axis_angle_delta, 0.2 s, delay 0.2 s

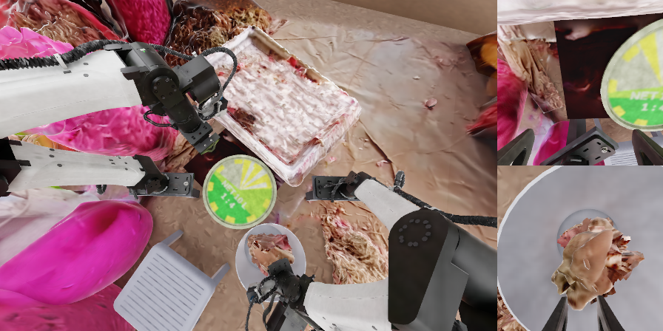R -280 -85 269, -6 18 -98, 93 37 1, 28. L 129 158 451, 1 -2 -100, -70 -71 1, 94. Camera -82 1 896, 27 2 -96, 3 -100 -2

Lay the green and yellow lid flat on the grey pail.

right position: 1.2 -0.1 0.9; rotation: -0.61 -0.66 0.44 2.1; gripper: 6.8
left position: -0.9 -0.6 -0.8; rotation: -0.41 0.00 -0.91 2.7
